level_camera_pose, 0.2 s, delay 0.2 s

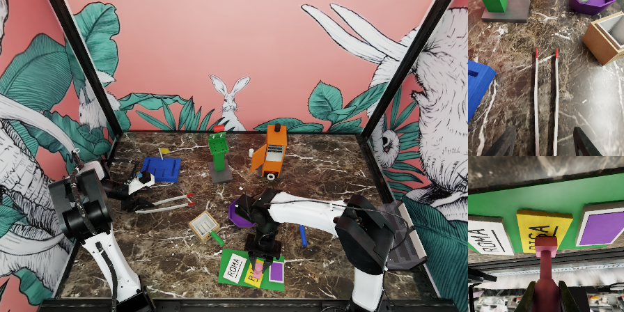R 87 818 245, -12 87 -48, 96 -1 -26, 24. L -288 817 481, 71 68 17, 26 -3 -97, 59. Camera 887, 1 77 64, 100 -2 0
R522704311488587452596499474024 L428704370571568517526497403059

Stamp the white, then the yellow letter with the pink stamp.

R528695321480588456592501460012 L428704370571568517526497403060
